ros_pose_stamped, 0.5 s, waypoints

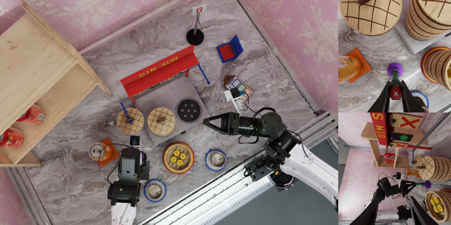R 238 -132 251, 60 80 -5, 4 -10 -99, 57. L 259 129 102, 34 -23 -91, -56 -83 0, 21. Camera 186 39 1144, 15 -9 -98, -51 -86 0
right_pose: {position: {x: 0.2375, y: -0.1323, z: 0.2509}, orientation: {x: -0.698, y: 0.199, z: -0.250, w: 0.641}}
right_gripper: {position: 0.0567}
left_pose: {position: {x: 0.2590, y: 0.1287, z: 0.1022}, orientation: {x: 0.935, y: -0.288, z: 0.199, w: 0.061}}
left_gripper: {position: 0.0213}

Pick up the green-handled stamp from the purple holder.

right_pose: {position: {x: 0.2467, y: -0.1300, z: 0.2583}, orientation: {x: -0.679, y: 0.207, z: -0.275, w: 0.649}}
right_gripper: {position: 0.0554}
left_pose: {position: {x: 0.2714, y: 0.0886, z: 0.1847}, orientation: {x: 0.931, y: -0.201, z: 0.175, w: 0.249}}
left_gripper: {position: 0.0092}
